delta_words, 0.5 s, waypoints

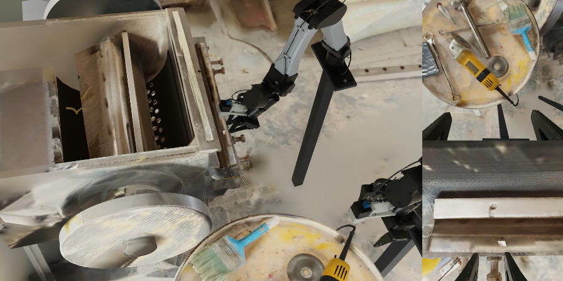R 65 1448 933, -66 74 -15, -21 1 98, 31. L 356 1112 451, -47 87 -17, -30 3 95, 92. Camera 1433, 0 85 52, 100 0 0

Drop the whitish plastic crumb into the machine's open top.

R right 2 down 20 away 12 tipaway 2 ccw 2 tipright 2 open 1 L right 0 tipaway 0
